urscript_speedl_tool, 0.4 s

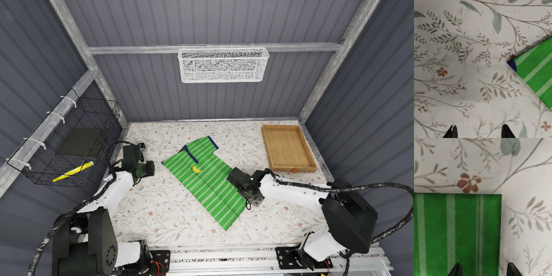R 196 765 295, 20 94 28, 75 3 -66, 37. L -287 705 405, -5 82 57, 99 -1 10, 37. Camera 794, -1 77 64, 100 1 0

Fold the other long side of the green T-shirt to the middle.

speedl(in_tool([-0.001, 0.002, 0.001, 0.00, 0.00, 0.01]), a=5) # right
rq_move(152) # right
speedl(in_tool([-0.002, 0.000, 0.000, 0.00, -0.01, 0.00]), a=5) # left
rq_move(153) # left
